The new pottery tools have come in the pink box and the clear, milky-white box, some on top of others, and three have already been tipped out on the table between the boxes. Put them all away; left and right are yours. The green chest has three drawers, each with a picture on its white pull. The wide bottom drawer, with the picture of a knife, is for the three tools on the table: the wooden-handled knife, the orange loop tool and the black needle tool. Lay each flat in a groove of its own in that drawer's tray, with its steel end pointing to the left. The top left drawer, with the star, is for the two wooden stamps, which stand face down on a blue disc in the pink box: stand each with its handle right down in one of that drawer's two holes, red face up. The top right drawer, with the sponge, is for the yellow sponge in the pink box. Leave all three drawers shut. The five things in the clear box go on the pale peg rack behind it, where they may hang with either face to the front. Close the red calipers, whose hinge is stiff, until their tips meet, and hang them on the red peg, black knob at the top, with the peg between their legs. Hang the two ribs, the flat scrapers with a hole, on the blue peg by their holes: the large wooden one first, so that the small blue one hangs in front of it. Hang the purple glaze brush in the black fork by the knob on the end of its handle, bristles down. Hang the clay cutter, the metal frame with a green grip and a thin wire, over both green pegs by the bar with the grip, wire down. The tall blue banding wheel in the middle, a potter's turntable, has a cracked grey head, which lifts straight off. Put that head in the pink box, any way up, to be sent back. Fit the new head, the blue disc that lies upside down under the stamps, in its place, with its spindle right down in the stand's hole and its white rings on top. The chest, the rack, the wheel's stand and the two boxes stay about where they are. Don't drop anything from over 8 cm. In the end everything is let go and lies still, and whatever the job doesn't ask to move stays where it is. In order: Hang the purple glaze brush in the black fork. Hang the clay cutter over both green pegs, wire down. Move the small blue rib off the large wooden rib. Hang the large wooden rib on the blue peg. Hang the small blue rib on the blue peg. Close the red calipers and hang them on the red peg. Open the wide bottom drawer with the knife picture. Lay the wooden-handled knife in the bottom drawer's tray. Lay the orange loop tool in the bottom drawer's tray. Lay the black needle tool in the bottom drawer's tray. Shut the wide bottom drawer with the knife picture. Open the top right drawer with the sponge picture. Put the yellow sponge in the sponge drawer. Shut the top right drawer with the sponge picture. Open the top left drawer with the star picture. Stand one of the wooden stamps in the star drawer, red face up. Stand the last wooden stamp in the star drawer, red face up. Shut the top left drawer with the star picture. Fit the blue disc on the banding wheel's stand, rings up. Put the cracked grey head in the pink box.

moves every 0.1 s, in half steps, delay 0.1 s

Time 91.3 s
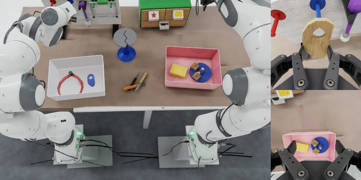C568 R597693435502600505599499490087e599645314 L400723457487573567597524492053e399645304

L501504526
L500506530
L502508534
L501512538
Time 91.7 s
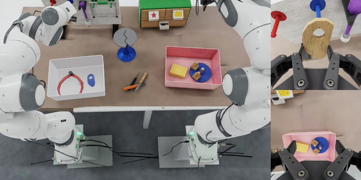C568 R597693435502600505599499490087e599645314 L400723457486572568597525493053e399645305

L503514541
L502516543
L502516545
L502516543
